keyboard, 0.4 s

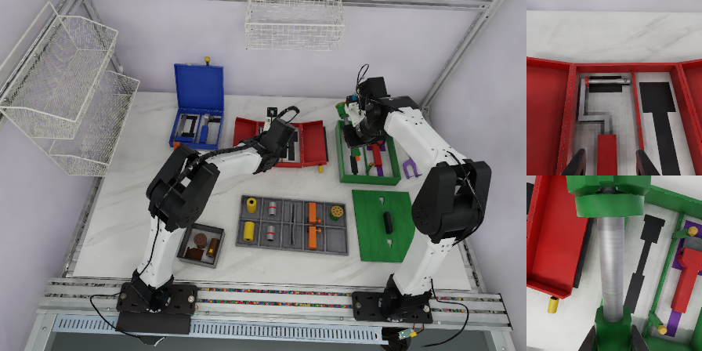R 288 716 545, -2 94 35, 97 -6 23, 22. L 44 773 589, 7 64 76, 100 -3 -7, 37. Camera 853, 2 86 51, 100 -2 0

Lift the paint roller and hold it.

R> d13 f13 w7 k5 e9 j3 x22 L> d1 f1 w7 q1 l1 x1
